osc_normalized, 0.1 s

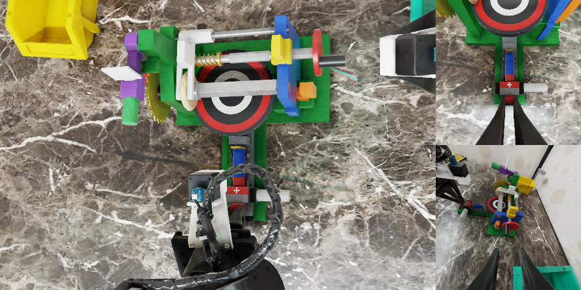R 428 -200 170, 12 87 -48, 97 1 26, 33. L 249 -1 55, 56 0 -83, 1 -100 0, 13. Camera 299 -189 692, 7 32 -95, 3 -95 -32

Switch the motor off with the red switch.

[0.000, 0.000, 0.000, 0.000, 0.000, 0.000, 0.27, -0.006, 0.000, 0.000, -0.003, 0.000, -0.002, 1.00]
